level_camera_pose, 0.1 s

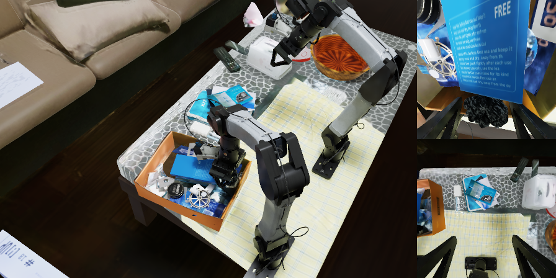R 237 747 990, -41 88 25, 55 2 83, 92. L 59 953 654, -3 99 -11, 45 11 89, 78. Camera 1060, 0 76 65, 100 0 0
R559687497459588525555502583092 L515738413497599489545511589078

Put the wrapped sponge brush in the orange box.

L515738413497599489545511589080
